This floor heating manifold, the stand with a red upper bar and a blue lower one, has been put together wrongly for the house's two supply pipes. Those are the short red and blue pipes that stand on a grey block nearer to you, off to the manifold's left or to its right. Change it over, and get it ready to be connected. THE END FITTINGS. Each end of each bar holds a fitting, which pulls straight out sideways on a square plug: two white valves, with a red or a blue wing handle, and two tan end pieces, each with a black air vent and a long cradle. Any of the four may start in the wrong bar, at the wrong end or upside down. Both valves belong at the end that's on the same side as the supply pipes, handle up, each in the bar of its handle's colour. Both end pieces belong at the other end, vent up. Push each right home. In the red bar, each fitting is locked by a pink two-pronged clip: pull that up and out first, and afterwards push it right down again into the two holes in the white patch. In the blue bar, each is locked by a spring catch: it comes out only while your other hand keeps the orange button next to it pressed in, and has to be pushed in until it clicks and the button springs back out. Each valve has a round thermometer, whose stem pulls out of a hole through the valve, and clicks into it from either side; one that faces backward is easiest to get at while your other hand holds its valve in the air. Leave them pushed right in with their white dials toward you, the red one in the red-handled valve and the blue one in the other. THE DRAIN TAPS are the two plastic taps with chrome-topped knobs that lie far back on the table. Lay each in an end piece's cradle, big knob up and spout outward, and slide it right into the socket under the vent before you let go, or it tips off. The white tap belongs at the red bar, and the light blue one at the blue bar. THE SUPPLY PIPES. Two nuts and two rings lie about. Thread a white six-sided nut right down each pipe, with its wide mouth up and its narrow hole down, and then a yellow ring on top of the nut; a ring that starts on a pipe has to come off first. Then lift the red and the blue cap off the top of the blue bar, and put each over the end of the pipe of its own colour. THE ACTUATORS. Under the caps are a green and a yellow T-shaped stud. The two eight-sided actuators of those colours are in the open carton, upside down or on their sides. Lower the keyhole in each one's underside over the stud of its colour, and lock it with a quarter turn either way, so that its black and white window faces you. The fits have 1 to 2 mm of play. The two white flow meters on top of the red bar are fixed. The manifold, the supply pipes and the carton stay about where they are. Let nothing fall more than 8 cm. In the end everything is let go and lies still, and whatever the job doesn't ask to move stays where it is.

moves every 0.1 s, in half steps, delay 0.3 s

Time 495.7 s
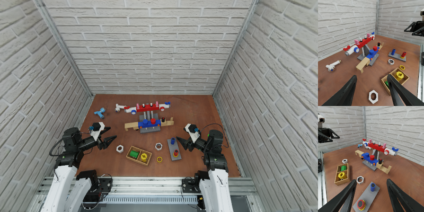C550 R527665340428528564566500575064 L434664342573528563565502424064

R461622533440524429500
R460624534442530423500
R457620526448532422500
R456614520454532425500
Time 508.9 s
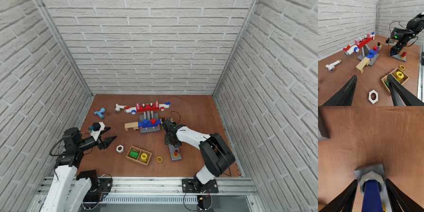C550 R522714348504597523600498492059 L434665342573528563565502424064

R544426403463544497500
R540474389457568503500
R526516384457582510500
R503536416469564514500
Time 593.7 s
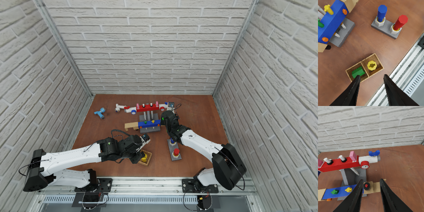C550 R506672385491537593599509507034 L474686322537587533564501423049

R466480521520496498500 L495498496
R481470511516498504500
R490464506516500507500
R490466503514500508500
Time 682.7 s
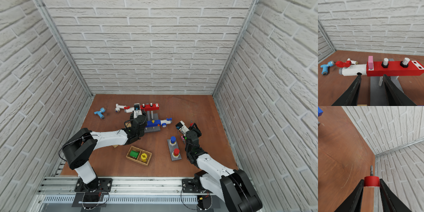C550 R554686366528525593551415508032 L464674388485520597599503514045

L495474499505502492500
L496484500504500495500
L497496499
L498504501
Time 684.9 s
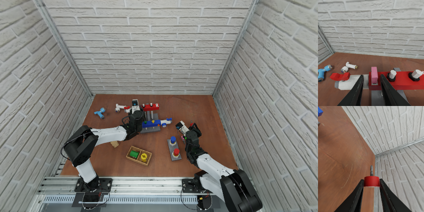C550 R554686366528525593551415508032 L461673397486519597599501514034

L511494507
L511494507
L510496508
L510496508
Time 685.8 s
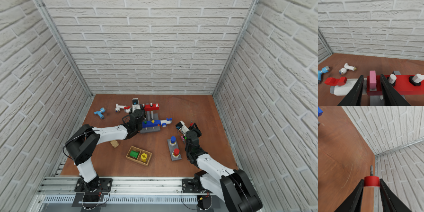C550 R554686366528525593551415508032 L462673398487517598599500513034

L500498500500500500495
L500500500500498500495
L500500500500500500495
L500500500498500501495
L499502498498500501495
L499502498498500501495
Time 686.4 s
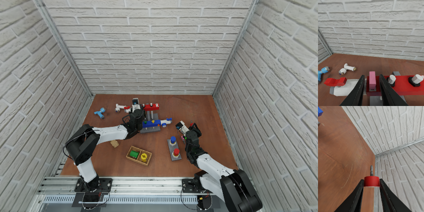C550 R554686366528525593551415508032 L462672398487517598599500513029

L499502498498500501495
L499502498498500501495
L499502498498500501495
L499502498498500501495
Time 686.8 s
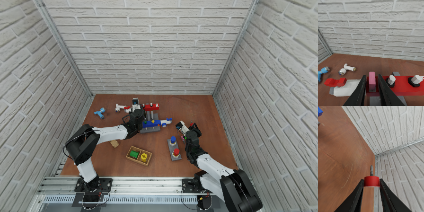C550 R554686366528525593551415508032 L462672398487517598599500513021

L499500498500500500495
L500500500500500500495
L500498500500500500495
L500498500500500500495
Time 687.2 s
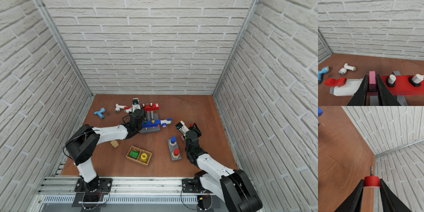C550 R554686366528525593551415508032 L462673398487518598599501513014

L499498498500498500495
L499498498500498500495
L499498498500498500509
hold
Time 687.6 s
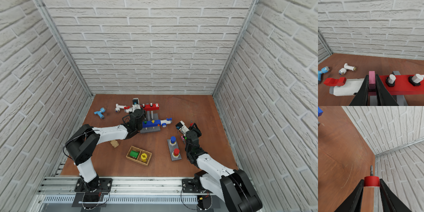C550 R554686366528525593551415508032 L462673398488518598599500513012

hold
hold
hold
L497492499
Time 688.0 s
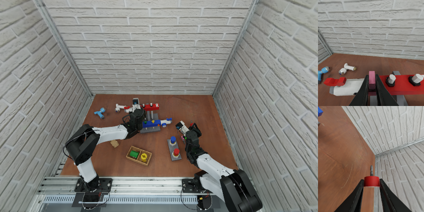C550 R554686366528525593551415508032 L462673398487518598599501513012

L496484500
L495476499498498501500
L496468498
L495456496
L494442494502500499500
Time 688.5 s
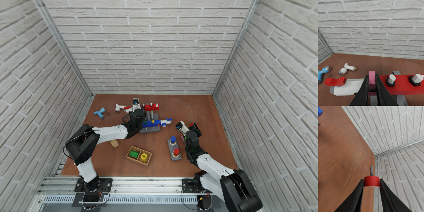C550 R554686366528525593551415508032 L462673398487519597599502513012

L495426496506500494500
L495414496511500491500
L495424496511500491500
L496446498509500492500
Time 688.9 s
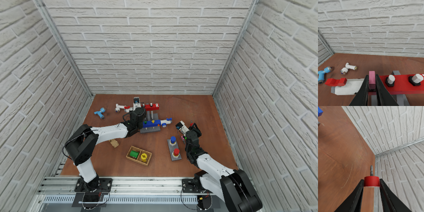C550 R554686366528525593551415508032 L462671398487522597599505513012

L496470498505500497500
L498484497
L499486498
L499484498
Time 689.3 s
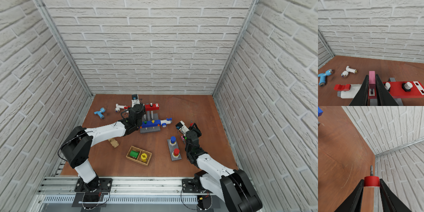C550 R554686366528525593551415508032 L462663398487519597599501513012

L499484498
L499484498
L499486498
L500490500
hold
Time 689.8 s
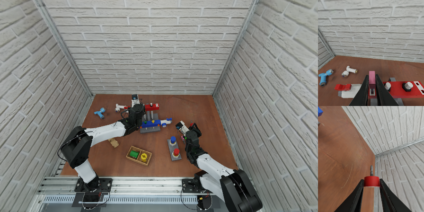C550 R554686366528525593551415508032 L462662398487519597599501513012

hold
hold
L498498480492508502490
L494496459485516507490
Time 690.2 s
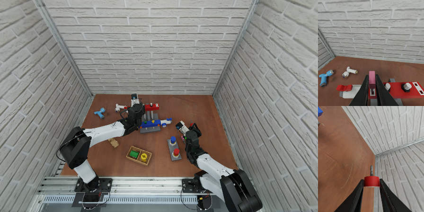C550 R554686366528525593551415508032 L462661398487518597599501513012

L480516409462530518490
L470548369440542529490
L458606345416544539490
L452656340399542545490
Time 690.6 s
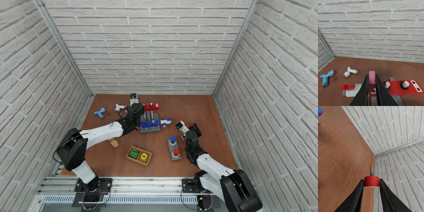C550 R554686366528525593551415508032 L460656393491521597600502509011

L446692346387536549490
L442706346383530550490
L440686347385524546490
L437656349389520541490
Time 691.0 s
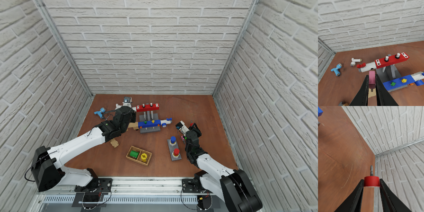C550 R554686366528525593551415508032 L454662373505551586598516485011

L438632355393518536490
L441620360394518534490
L444618365399518526490
L445618370402518520490
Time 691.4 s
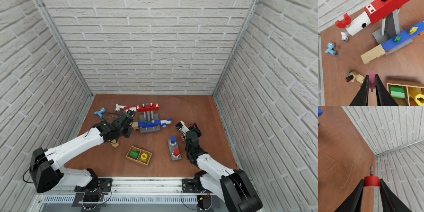C550 R554686366528525593551415508032 L447684354500586552590522464011

L447616394412514509490
L451618411419510505490
L454598439438502505490
L458578458455496506490
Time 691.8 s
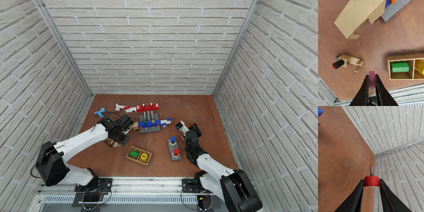C550 R554686366528525593551415508032 L440698341495599514585512449011

L471548468470496504490
L481532469477498505490
L488524468480500505490
L488522465480498505490
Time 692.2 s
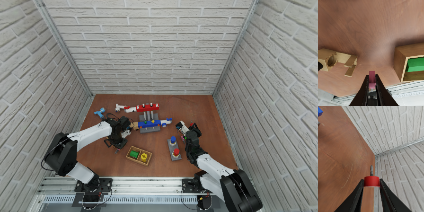C550 R554686366528525593551415508032 L434710338493600495586503449011

L487522463480498505490
L487522463480498505490
L486518466483498506490
L488510472486498504490
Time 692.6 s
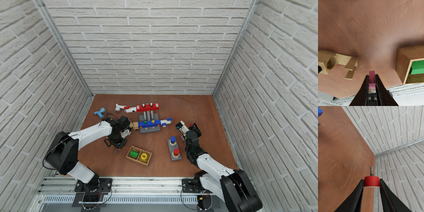C550 R554686366528525593551415508032 L434710338493600494586503448011

L492502484492498502490
L495500491
L495500496
hold
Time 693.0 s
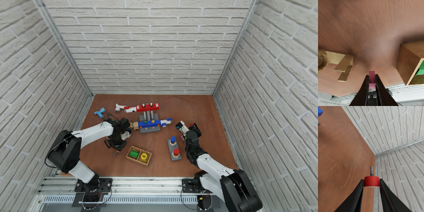C550 R554686366528525593551415508032 L433713334492599487586500448011

hold
hold
hold
L503516505
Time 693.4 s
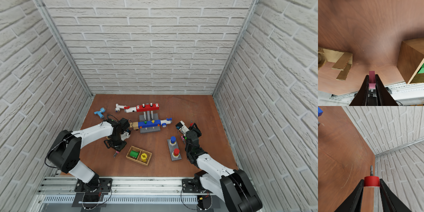C550 R554686366528525593551415508032 L433713334491599486586500449011

L505530509499500498490
L504536507497500499490
L505534509
L508520509
L509510511
L507504512
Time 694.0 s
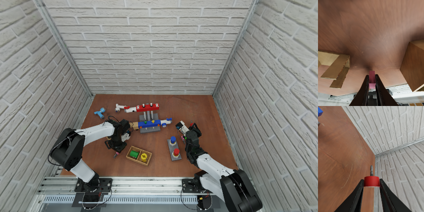C550 R554686366528525593551415508032 L432717333490598482586500449011

L506504510
L505504509
L504502507
L503502505
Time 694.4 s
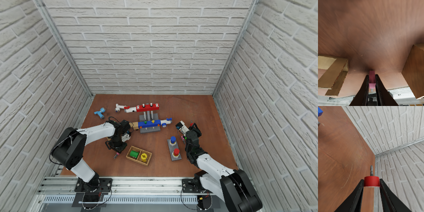C550 R554686366528525593551415508032 L432718333491598483586500449011

hold
hold
hold
hold
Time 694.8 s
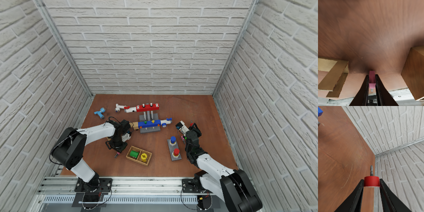C550 R554686366528525593551415508032 L433718334491598484586499449011

hold
L500498500499500503518
L500498500499500503518
L500498500499500503515
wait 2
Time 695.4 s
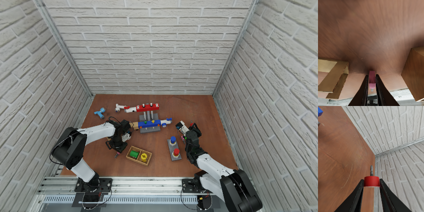C550 R554686366528525593551415508032 L433719334491598484586499449027

hold
hold
hold
L499476498498498501500
L498456497495498503500
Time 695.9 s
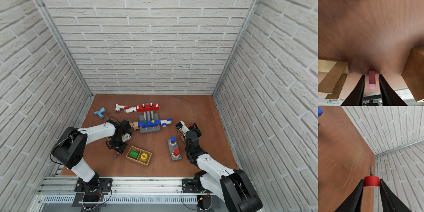C550 R554686366528525593551415508032 L433718334491598484586499449028

L497430495493498504500
L495416491493500504500
L494400501496516498500
L493386516498530489500
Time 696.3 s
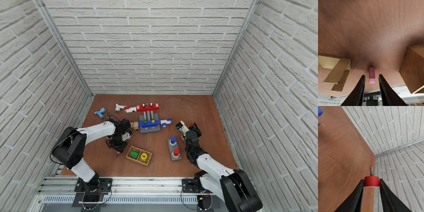C550 R554686366528525593551415508032 L433714335490598482586499449028

L498384555501554478500
L498390585500568472500
L499410606500580469500
L500432612496586467500
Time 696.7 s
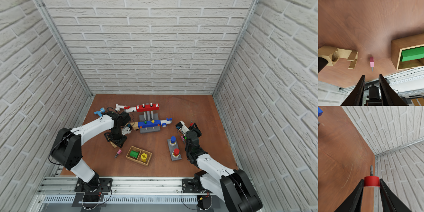C550 R554686366528525593551415508032 L435698341492599485580497440028

L496444617509586462500
L492442626524582451500
L495438622538570442500
L504436622543560436500
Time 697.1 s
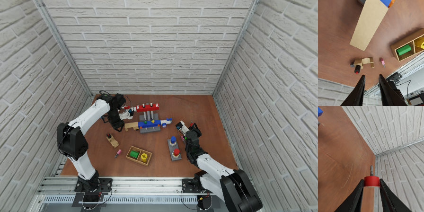C550 R554686366528525593551415508032 L434684364503600491555491417028

L522452599538548439500
L540466581530538442500
L548484555520528455500
L546490545515520463500
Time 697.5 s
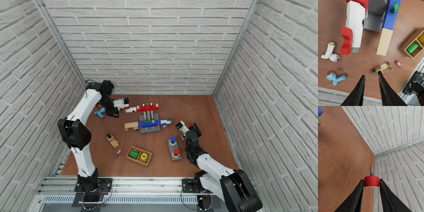C550 R554686366528525593551415508032 L430674383527596506530497405028

L537494534511514472500
L530494531510510478500
L528496527511510479500
L528496527511510479500
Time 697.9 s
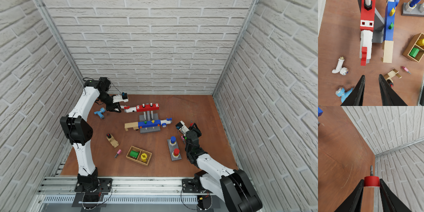C550 R554686366528525593551415508032 L435674389543590506520497402028

L527498526510510482500
L525500527509510483500
L521498523508508486500
L519496516509506488500
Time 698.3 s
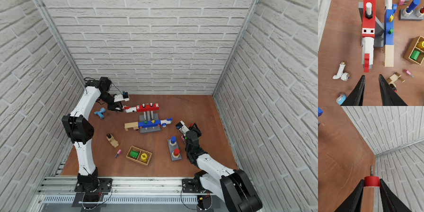C550 R554686366528525593551415508032 L437674391547588506517497402028

L516494511507506489500
L514492512507504489500
L515492510505504490500
L513494511506504491500
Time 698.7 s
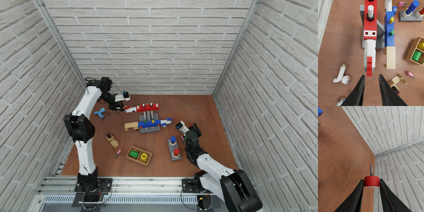C550 R554686366528525593551415508032 L438675392549587506516498401028

L512494509506504491500
L509496506506504494500
L505498504
hold
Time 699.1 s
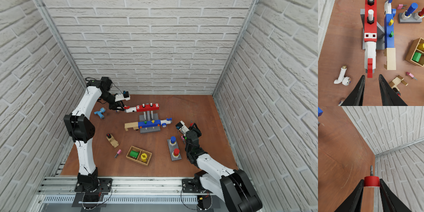C550 R554686366528525593551415508032 L439674393551585507515499401028

hold
L499504498
L499504498
L499504498
